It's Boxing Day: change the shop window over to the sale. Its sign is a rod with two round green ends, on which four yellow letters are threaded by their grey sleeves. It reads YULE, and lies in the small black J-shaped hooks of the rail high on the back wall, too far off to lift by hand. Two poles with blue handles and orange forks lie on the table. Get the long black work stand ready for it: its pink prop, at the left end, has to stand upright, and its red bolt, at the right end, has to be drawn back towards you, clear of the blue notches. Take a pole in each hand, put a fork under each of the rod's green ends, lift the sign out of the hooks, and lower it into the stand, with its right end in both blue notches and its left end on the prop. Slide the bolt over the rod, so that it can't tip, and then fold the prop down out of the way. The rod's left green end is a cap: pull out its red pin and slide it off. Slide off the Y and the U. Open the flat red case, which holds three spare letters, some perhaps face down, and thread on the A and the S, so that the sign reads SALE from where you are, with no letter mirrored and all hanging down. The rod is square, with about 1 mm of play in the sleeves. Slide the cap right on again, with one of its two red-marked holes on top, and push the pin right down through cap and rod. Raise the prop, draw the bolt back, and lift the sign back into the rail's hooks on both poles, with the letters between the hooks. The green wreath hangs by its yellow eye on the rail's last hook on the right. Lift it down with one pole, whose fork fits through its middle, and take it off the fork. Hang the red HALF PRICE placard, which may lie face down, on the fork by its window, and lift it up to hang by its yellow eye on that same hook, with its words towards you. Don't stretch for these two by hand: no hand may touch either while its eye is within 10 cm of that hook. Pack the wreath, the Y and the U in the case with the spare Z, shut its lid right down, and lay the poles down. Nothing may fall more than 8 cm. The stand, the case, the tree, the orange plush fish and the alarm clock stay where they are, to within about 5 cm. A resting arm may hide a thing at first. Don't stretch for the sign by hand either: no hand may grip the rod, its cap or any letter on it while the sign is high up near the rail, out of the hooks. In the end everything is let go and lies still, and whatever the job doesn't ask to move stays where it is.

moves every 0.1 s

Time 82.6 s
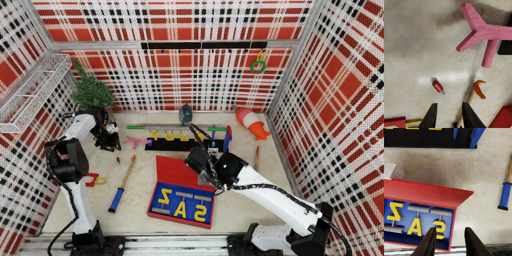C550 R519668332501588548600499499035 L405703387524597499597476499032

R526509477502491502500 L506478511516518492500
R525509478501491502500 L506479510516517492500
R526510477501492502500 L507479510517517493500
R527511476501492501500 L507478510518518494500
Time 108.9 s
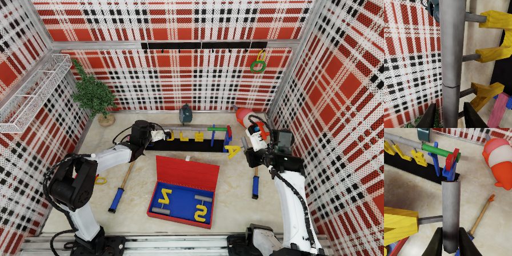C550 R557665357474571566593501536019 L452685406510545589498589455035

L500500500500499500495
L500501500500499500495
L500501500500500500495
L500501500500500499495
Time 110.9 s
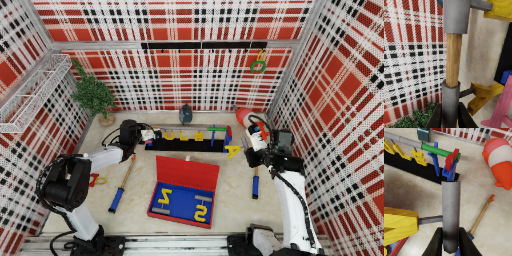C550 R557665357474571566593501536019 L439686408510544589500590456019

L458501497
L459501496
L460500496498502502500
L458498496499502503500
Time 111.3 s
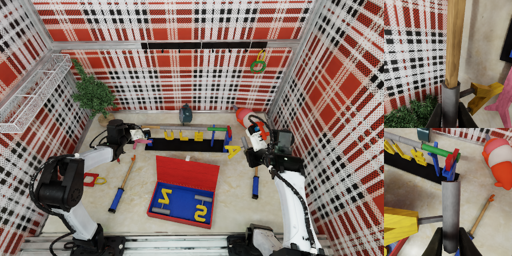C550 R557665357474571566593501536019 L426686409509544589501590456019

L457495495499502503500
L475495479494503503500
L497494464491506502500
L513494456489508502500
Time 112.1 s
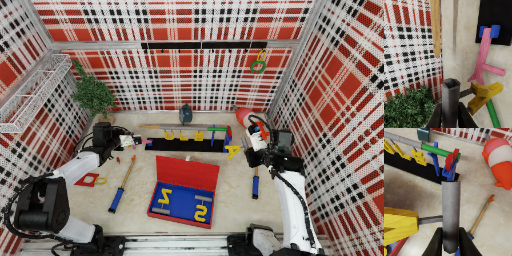C550 R557665357474571566593501536019 L420682394510555583497584445019

L512512457485503503500
L512512455484502503500
L515512447482502503500
L511509457486501502500
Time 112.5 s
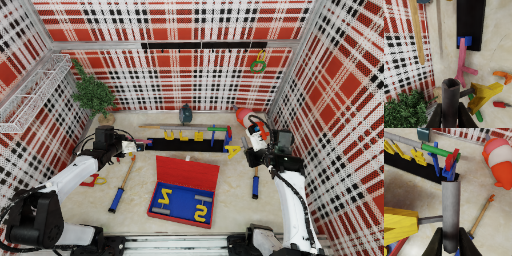C550 R557665357474571566593501536019 L426683382512565575492576436019

L509511456485501502500
L508514453483500502500
L512514446481501502500
L509510455485501502500
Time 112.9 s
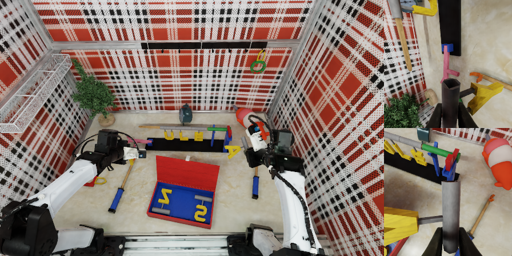C550 R557665357474571566593501536019 L430683372513573567490569428019

L507510454485500502500
L507511452484500503500
L511511445482501503500
L507508455486500502500
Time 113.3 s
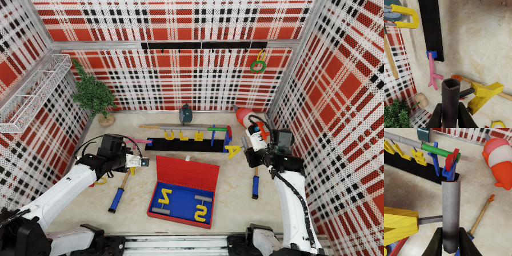C550 R557665357474571566593501536019 L434685362513579560487561422019

L505508455485499503500
L506507453484499503500
L509506447483500503500
L506502458487500502500
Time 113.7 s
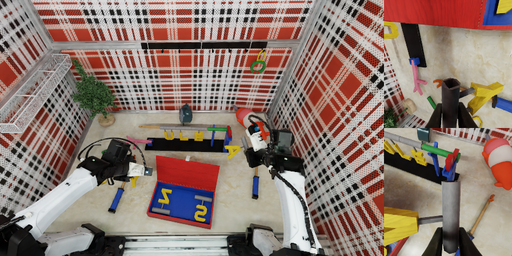C550 R557665357474571566593501536019 L438687350513587548484550415019

L506500459488499502500
L510500458487499503500
L515501452485500503500
L509500462488499503500
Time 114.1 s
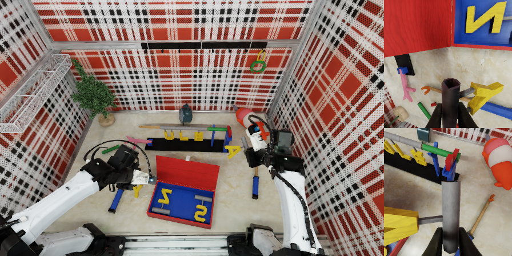C550 R557665357474571566593501536019 L445687338514592538481540410019

L510501466488498503500
L516502467488498504500
L526502465487499503500
L531502470488498503500
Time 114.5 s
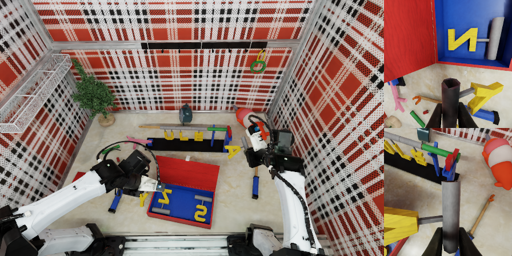C550 R557665357474571566593501536019 L454688330513595529478531408019

L531502477490496503500
L532502481492496503500
L533501486493497503500
L534500490494497503500
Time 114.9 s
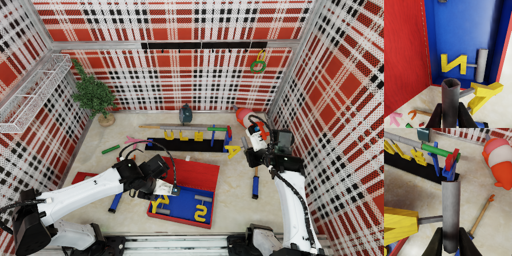C550 R557665357474571566593501536019 L468689326512597523478525406019

L534500493495497503500
L534500493496497503500
L529500492496498503500
L524499493496498503500
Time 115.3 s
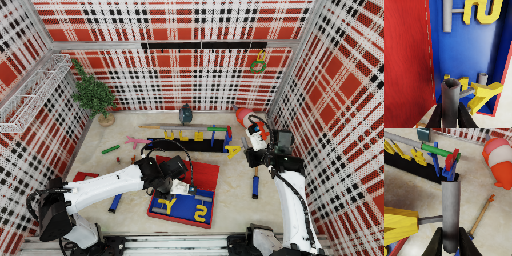C550 R557665357474571566593501536019 L481690326513597521479523405019

L517499494497498504500
L508499493497499504500
L505500492497499504500
L502500493497499505500
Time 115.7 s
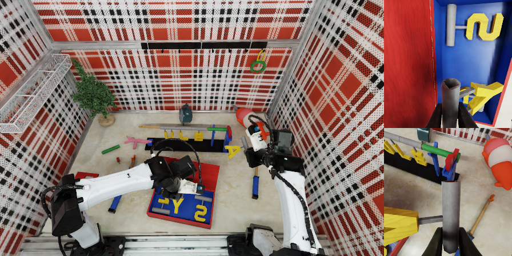C550 R557665357474571566593501536019 L488690326513597520481522404019

L503499493497500505500
L503500494497500504500
L501500493497500504500
L500500493497500505500
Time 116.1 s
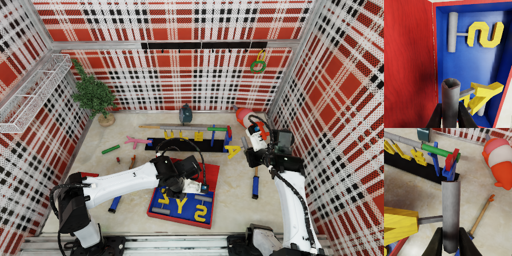C550 R557665357474571566593501536019 L492690327513597519481522404019

L500500492497501505500
L499500492497501505500
L496500493498501505500
L493499493498500504500
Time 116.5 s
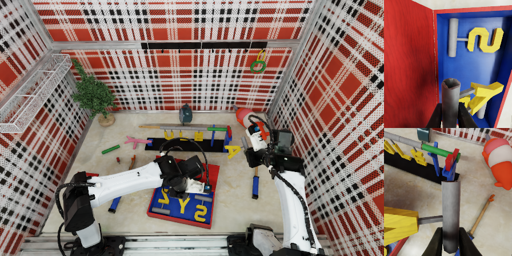C550 R557665357474571566593501536019 L495690327513597519481521404019

L492499493498500504500
L491499493498500504500
L491499493498501505500
L491499493498501505500
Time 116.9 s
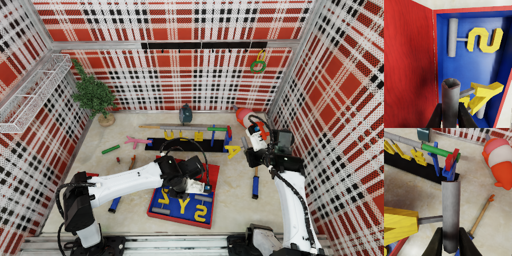C550 R557665357474571566593501536019 L494690326512597519481521404019

L492499494498501504500
L494500496498500503500
L496500497
hold
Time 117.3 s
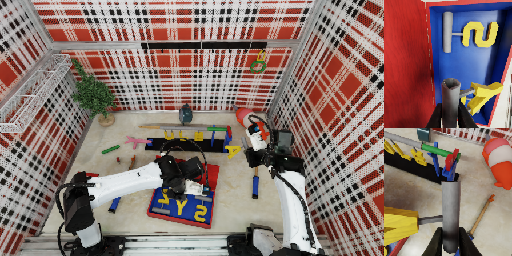C550 R557665357474571566593501536019 L492690325509598517480519404019

hold
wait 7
L500510500
L498521500500499501500
L496531499
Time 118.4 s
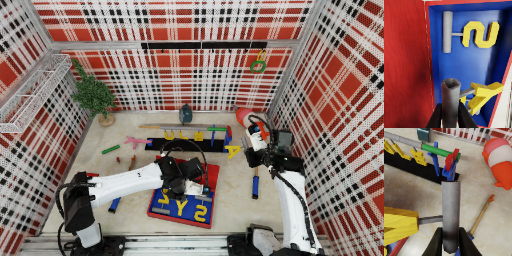C550 R557665357474571566593501536019 L492692325509598517480518404019

L496537499
L499537502
L501535505
L502530509
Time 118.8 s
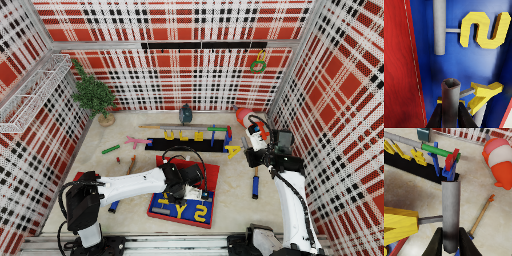C550 R557665357474571566593501536019 L491702324507598516480517403019

L502526511
L502523512
L499523513
L498521511
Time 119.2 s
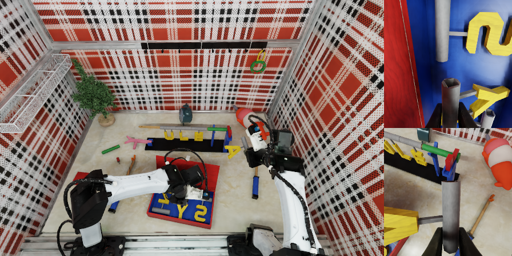C550 R557665357474571566593501536019 L493707326508598517481518403019

L498521510
L497519508
L497519507
L495516506
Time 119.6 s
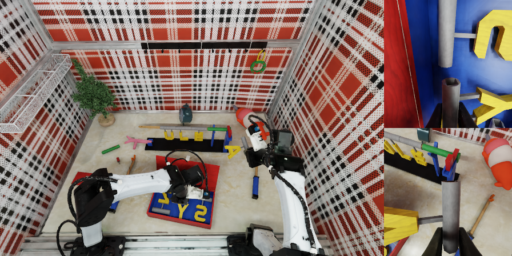C550 R557665357474571566593501536019 L494711328509598517481518404019

L495515505
L494515505
L494516505
L494517505
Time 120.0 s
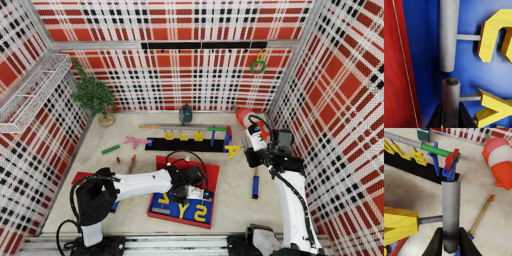C550 R557665357474571566593501536019 L494713329509598517481519404018

L493515505
L493512503
L492509503
L492508502
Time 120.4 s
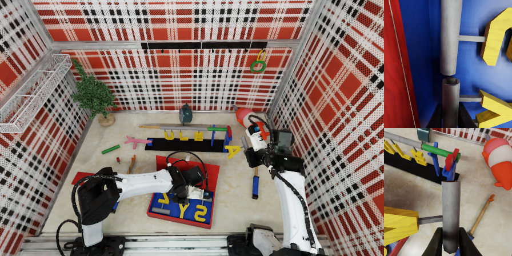C550 R557665357474571566593501536019 L494714330509598518481519404018

L492508502
L491508502
L492507501
L493506500
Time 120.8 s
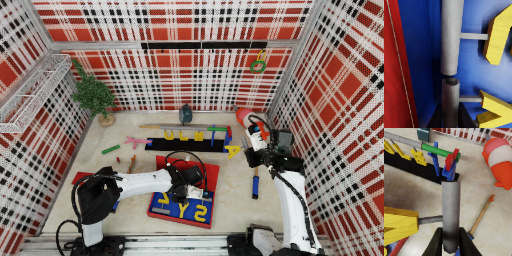C550 R557665357474571566593501536019 L494715330510598517482519403018

L495504500
L497503500
L497502499
L497502499
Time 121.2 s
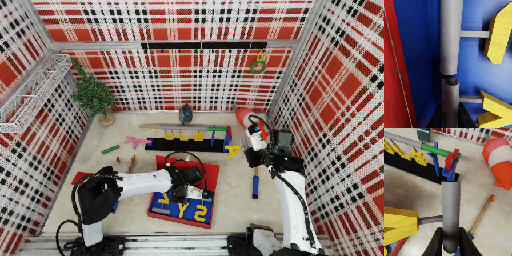C550 R557665357474571566593501536019 L493716330509598517481518404018

L498501499
L498501499
L498501499
L498501499
L498500499
L498500499
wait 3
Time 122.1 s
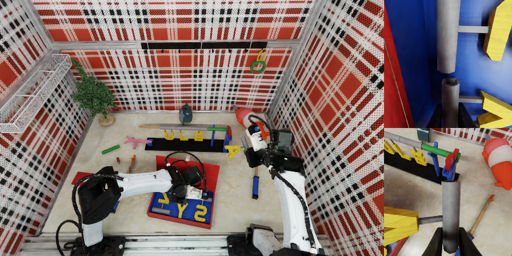C550 R557665357474571566593501536019 L493716330508598516480518404018

hold
hold
L501499501501499499514
L501499501501499499514
L503499500500499499509
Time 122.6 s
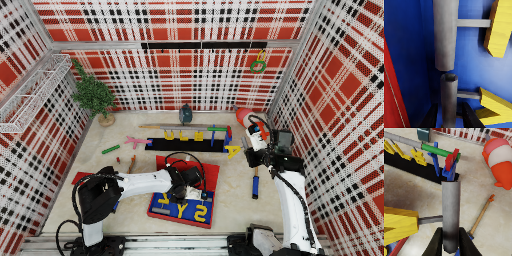C550 R557665357474571566593501536019 L491717330506598517480518404031

L505497501
L506497501
L506497501
L505484497
L504471494
L501456492
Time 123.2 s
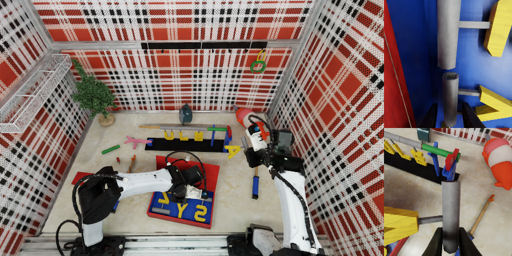C550 R557665357474571566593501536019 L492715330506598516481517403031

L498444490
L495432495503500497500
L492426502505499497500
L488425508507498499500
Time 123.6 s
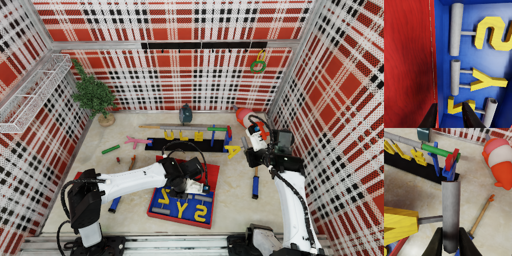C550 R557665357474571566593501536019 L493696330510598519482521404031

L486426511508498500500
L482428516510498501500
L478430521511497501500
L473437533513497501500
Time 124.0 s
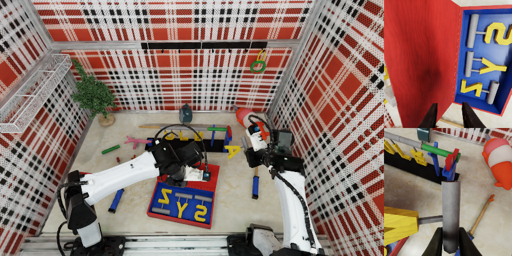C550 R557665357474571566593501536019 L492675336511595529485530406031

L471443543515497501500
L471459547515498501500
L474471546515499501500
L478481544514500501500
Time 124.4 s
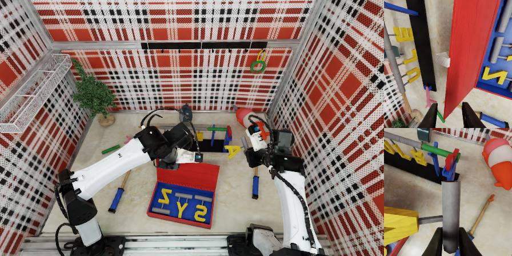C550 R557665357474571566593501536019 L484665350508591540489541409031

L483483545514500498500
L485484547515500497500
L486486549516500497500
L491487535513501497500
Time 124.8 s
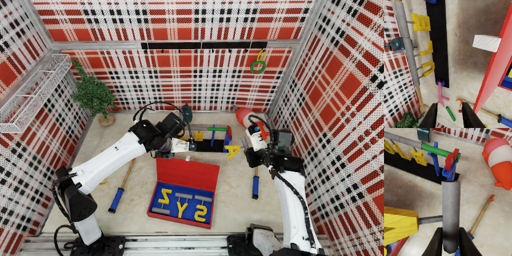C550 R557665357474571566593501536019 L479664363507587549490549414031

L492486535513501497500
L492486538514501496500
L488487545515500496500
L486495548517499496500
